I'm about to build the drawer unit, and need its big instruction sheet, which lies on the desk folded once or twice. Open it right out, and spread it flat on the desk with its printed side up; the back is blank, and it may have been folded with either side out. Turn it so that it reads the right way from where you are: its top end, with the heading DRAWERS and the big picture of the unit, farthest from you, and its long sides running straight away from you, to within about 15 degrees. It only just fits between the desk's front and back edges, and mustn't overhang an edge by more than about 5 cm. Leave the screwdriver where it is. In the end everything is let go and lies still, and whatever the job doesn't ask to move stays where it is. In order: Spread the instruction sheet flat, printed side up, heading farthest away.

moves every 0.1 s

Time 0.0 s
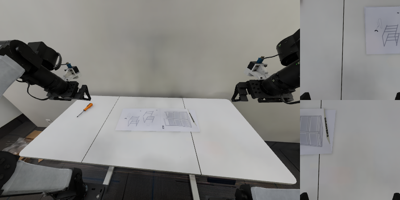C538 R593567328506587550599499490095 L416569344507589545599497490095

L512507507502505500460
L523513514503510500460
L531517518504514499460
L533515521507515499462
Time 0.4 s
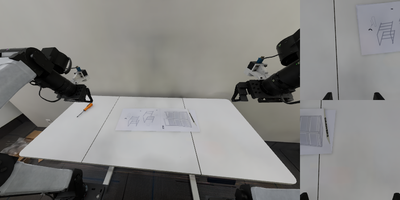C538 R593567328506587550599499490095 L422575347512589544598496481037

L534514524509516499471
L535513525509516498490
L537511526510517498500
L537512527510518498500
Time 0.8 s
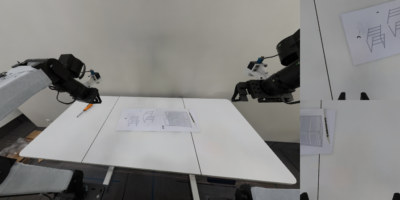C538 R593567328506587550599499490095 L433581353519586546594497466018

L537514527508518498500
L538516527508518498500
L539515527508518497500
L539515525508518497500
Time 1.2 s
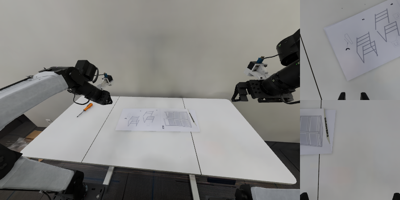C538 R593567328506587550599499490095 L443588360528584546587499450018

L539514525509518497500
L540515525509519497500
L539514524508519497500
L540514525508519497500
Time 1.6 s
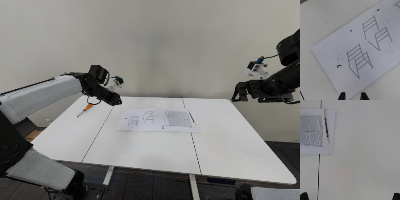C538 R593567328506587550599499490095 L454594366537582545577500436018

L541515524508519497500
L541513523509519497500
L541513522509519497500
L541512523509520497500
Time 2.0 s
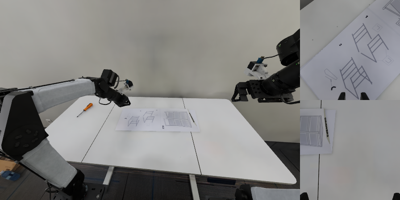C538 R593567328506587550599499490095 L465602372544580541565503424018

L541511523509519496500
L542508525509520496500
L544505526510520495500
L543504525510520495500
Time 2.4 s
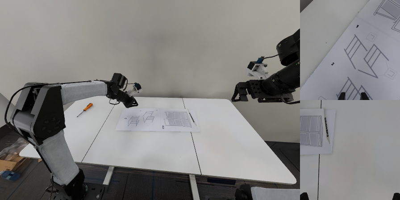C538 R593567328506587550599499490095 L474608378551578537554505416018

L543506523510520495500
L543508522509520496500
L542508521509520496500
L543509521509521496500
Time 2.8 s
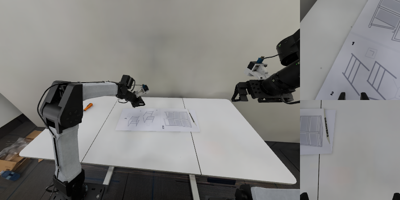C538 R593567328506587550599499490095 L486614385558575532539510408018

L543510519508521496500
L541510518508520496500
L542512517507520496500
L541513515506520496500
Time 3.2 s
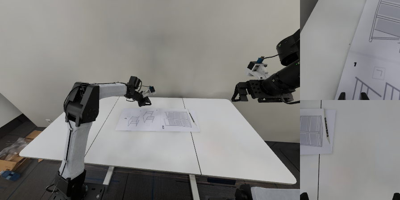C538 R593567328506587550599499490095 L499620394565571526520517404018

L539513514505520497500
L528511505503516498500
L523510500501514498500
L519509498500512498500
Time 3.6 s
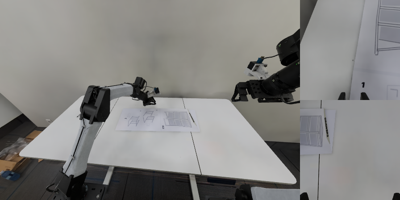C538 R593567328506587550599499490095 L507624399569570521508522403018

L520508501500512498500
L519510499499511498500
L516510496498510499500
L514510494498509499500
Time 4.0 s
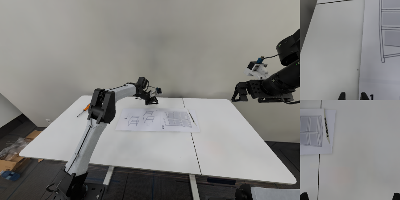C538 R593567328506587550599499490095 L511626401570569518501525403018

L513508494498508499500
L513507494498507498500
L512507495498507498500
L511508494498507498500
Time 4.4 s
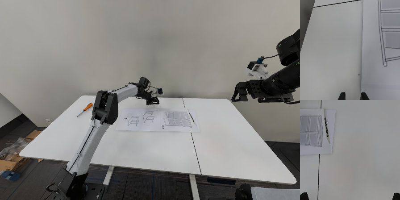C538 R593567328506587550599499490095 L513627403571568516497526403018

L509506494497506498500
L507506492497505499500
L506504491497504499500
L506503491497504499500
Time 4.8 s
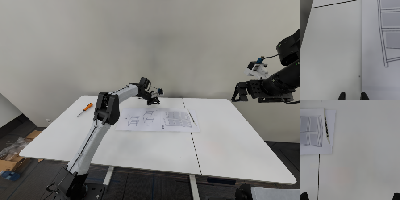C538 R593567328506587550599499490095 L514628403571568515496526403018

L506503492497504498500
L506503493497503498500
L505503494498503498500
L504503495
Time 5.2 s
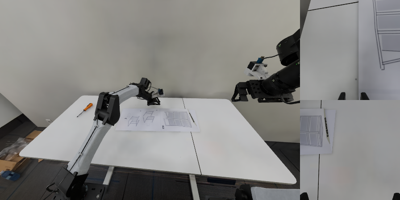C538 R593567328506587550599499490095 L515628401572568512494524403018

L502502497
hold
hold
L499502500
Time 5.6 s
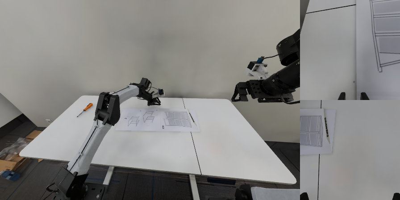C538 R593567328506587550599499490095 L516628401573567511493524403018

L499502501
L499502501
L499502501
hold
hold
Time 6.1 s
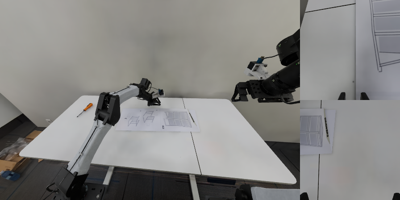C538 R593567328506587550599499490095 L516628400573567511493524403018

hold
L503506502
L506512502500501501500
L508515503
L509513502
L508509500500502500500
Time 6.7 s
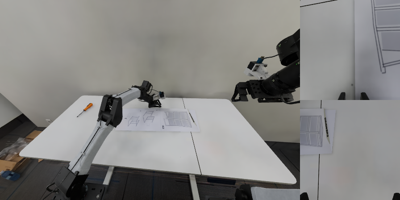C538 R593567328506587550599499490095 L517634401573568510492522403018

L507503501
L506502502
L505503500
L506504500501502500500
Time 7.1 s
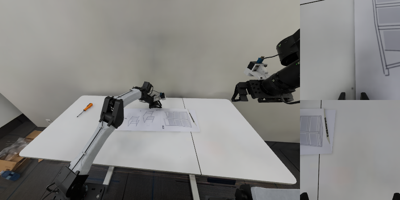C538 R593567328506587550599499490095 L518636402573568509491523403018

L507502500
L505500499
L503498498
L503496498
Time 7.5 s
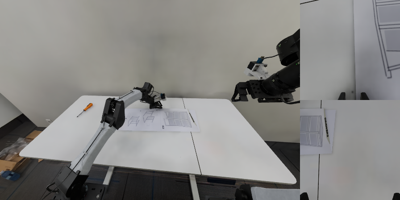C538 R593567328506587550599499490095 L519638402573568509490523403018

L503496499
L502497499
L503497499
L502498499
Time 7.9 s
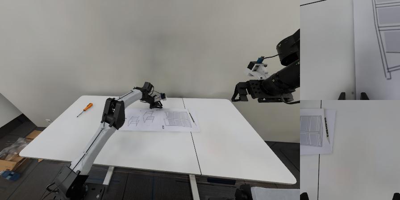C538 R593567328506587550599499490095 L519637402573568509490524403018

hold
hold
hold
hold
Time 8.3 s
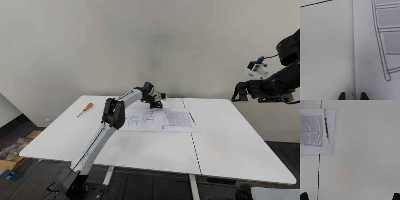C538 R593567328506587550599499490095 L520637402573568509489524403018

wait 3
L499503501
L499506501
L499509502
L499512502
L499511502
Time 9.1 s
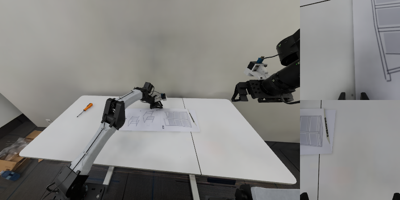C538 R593567328506587550599499490095 L520638402573568509489524403018

L499510502
L499507502
L499506502
L499505502
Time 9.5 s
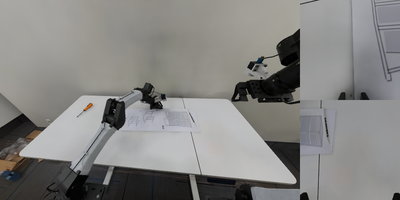C538 R593567328506587550599499490095 L520639402573568508489523403018

L499504502
L499504502
L499503501
L499502500
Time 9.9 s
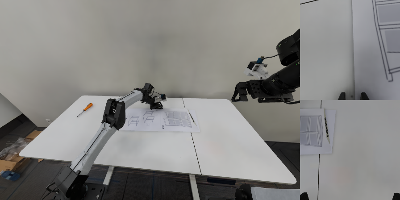C538 R593567328506587550599499490095 L520639402573568509489524404018

L499503500
hold
hold
hold
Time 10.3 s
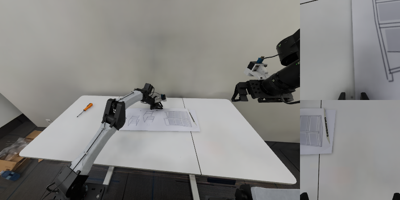C538 R593567328506587550599499490095 L520640402574567509489524404018

hold
hold
hold
hold
hold
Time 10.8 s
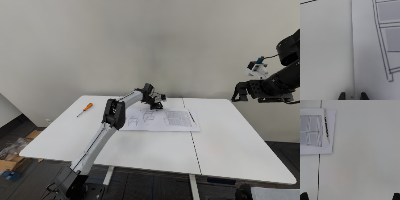C538 R593567328506587550599499490095 L520640402574567509489524404018

hold
hold
L499500499499500500483
L499500499499500500483
L500500501500499501493
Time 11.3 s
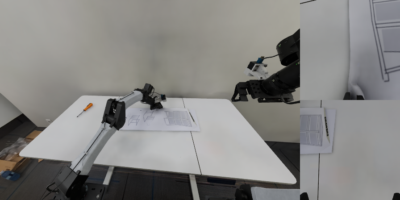C538 R593567328506587550599499490095 L520640402574567508489524403008

L500500500500499501493
L500500500500499501493
L498499501
L498499501
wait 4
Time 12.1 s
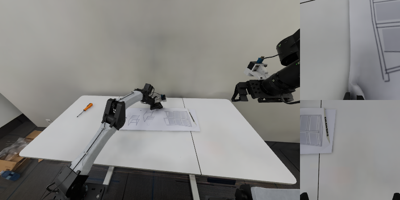C538 R593567328506587550599499490095 L520640402574567508489524404008

L497480496500494500493
L496460491500489500493
L492457489498482500493
L497457495500478497493
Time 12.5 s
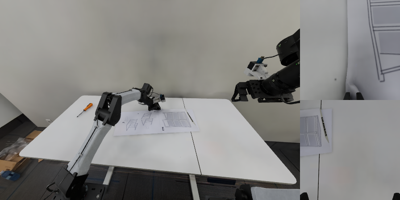C538 R593567328506587550599499490095 L515638395567573511499516401008

L502461501502476494493
L503463505502475492493
L502464507502474491493
L501462507503473490493
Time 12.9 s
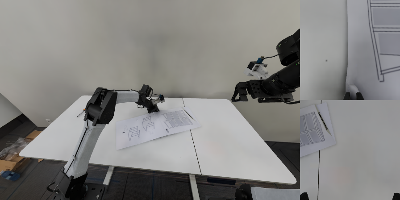C538 R593567328506587550599499490095 L511637390561576522523509403008

L502461507503472489493
L503459506503472489493
L504459507504472488493
L503461506504472488493
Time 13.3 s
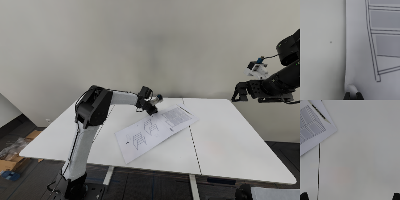C538 R593567328506587550599499490095 L507635386553577534548505413008

L502462505503472487493
L502462505503472486493
L502462505504472486493
L503462505504472486493
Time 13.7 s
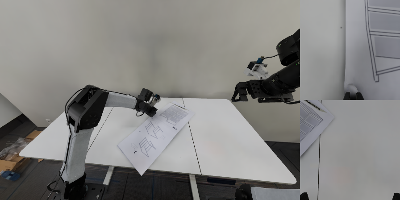C538 R593567328506587550599499490095 L505634383546578543567500426008

L504463504505472485493
L504464504505471485493
L504465503505471485493
L505465504506471484493
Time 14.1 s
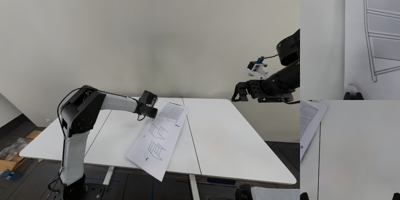C538 R593567328506587550599499490095 L502632378535577553586495450008

L506466504506472485493
L506467504506475485493
L506468506507478486493
L505470504506480487493
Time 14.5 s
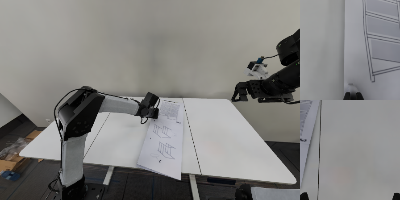C538 R593567328506587550599499490095 L502630376528575560594491468008

L505471504506481488493
L506472502506481488493
L506474503506485489493
L506474505506490491493
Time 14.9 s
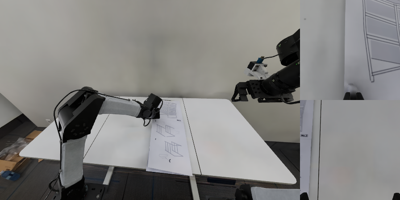C538 R593567328506587550599499490095 L502628374521573565598486485008

L505475507506494492493
L505476508506496493493
L507477508506497494493
L508477508506498494493
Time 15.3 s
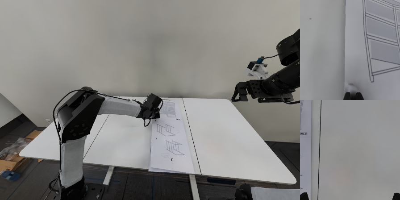C538 R593567328506587550599499490095 L501628374519572567598484489008

L508478507505499495493
L508481506505500495493
L508485506504500496493
L506490505503501497493
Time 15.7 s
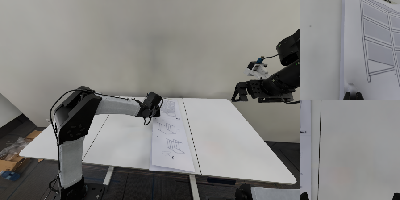C538 R593567328506587550599499490095 L503623376521569569598481489008

L505495503
L502499501
hold
hold
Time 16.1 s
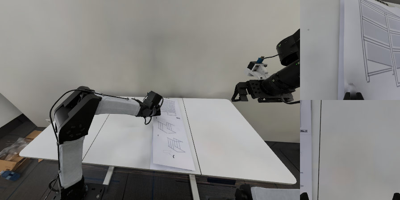C538 R593567328506587550599499490095 L503622376522568570597480489008

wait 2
L509481499499500498493
L518461498499500496493
L524443497498500494493
L521439493497500494493
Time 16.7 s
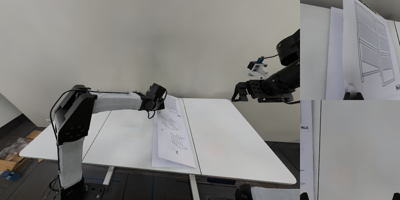C538 R593567328506587550599499490095 L511607378527564572596474488008

L513444490495500495493
L507450489493500496493
L504453489492500496493
L503453488492500496493
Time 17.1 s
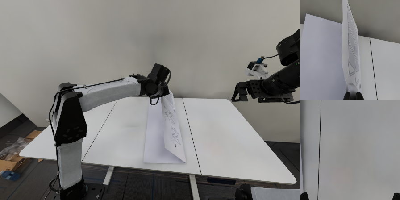C538 R593567328506587550599499490095 L516586378532560574593466487008

L500454488491501494493
L499459489490501494493
L496465491489502492493
L494470495488502490493
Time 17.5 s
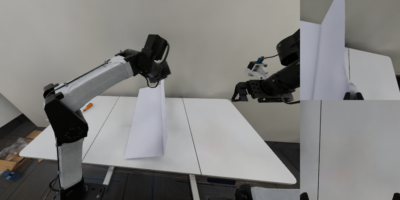C538 R593567328506587550599499490095 L517555375543551574585450485008

L489479498487502487493
L485482503486501485494
L479484504486502484494
L475477503488503482494
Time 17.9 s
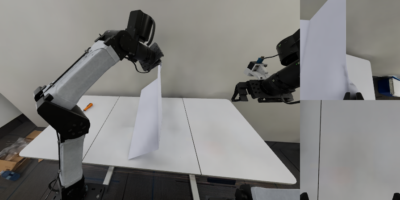C538 R593567328506587550599499490095 L510539376553545572574433488008

L470491503489503490494
L465499501491503497494
L463499497493503500494
L460500496496504502494
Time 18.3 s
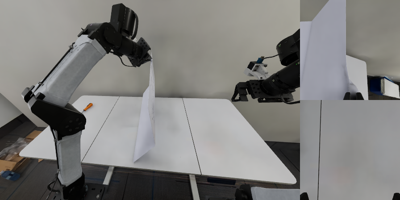C538 R593567328506587550599499490095 L498536379555546570569428493008

L458503497497504503494
L458509499497504505494
L460511502497504505494
L461514503496505505494
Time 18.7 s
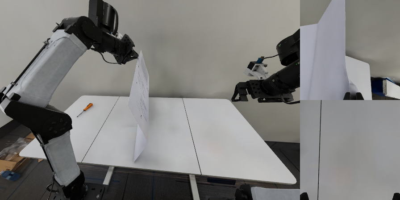C538 R593567328506587550599499490095 L484533379553546571570429493008

L461516503496505505494
L461516502496505506494
L461516500497505507494
L462516500497506508494
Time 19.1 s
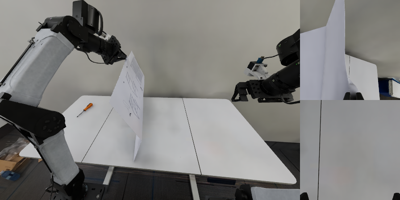C538 R593567328506587550599499490095 L467535382550550571574433494008

L462520500497506509494
L462523500498506510494
L463524500498505511494
L463526499498505511494
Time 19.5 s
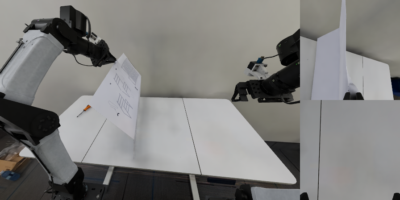C538 R593567328506587550599499490095 L453538383546554571580440494008

L464527500498505510494
L463529501498505510494
L464530502498506509494
L466530502499506509494
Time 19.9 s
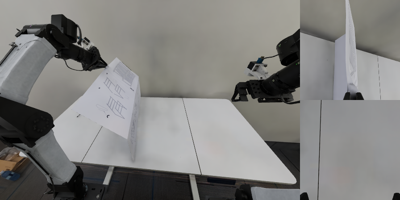C538 R593567328506587550599499490095 L439545384540559570586449495008

L467530502499506508494
L468530502500506507494
L469529503501505506494
L469531504501505505494
